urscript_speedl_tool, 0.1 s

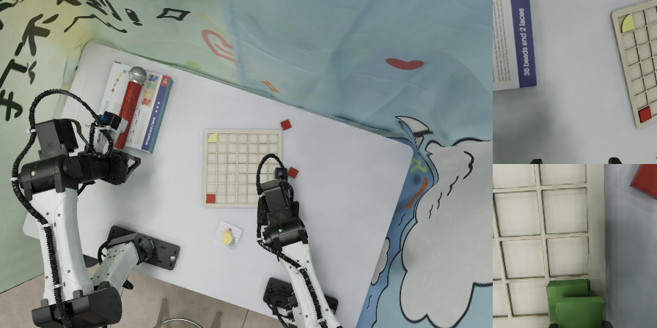R 79 998 -70, 0 98 20, 100 1 -5, 24. L -275 862 45, 41 89 19, 89 -34 -29, 39. Camera 1034, 0 100 4, 100 0 0

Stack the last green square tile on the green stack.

speedl(in_tool([0.001, 0.001, 0.004, 0.00, 0.00, 0.00]), a=5) # right
rq_move(203) # right
speedl(in_tool([0.000, 0.000, 0.000, 0.00, 0.00, 0.00]), a=5) # left
rq_move(148) # left
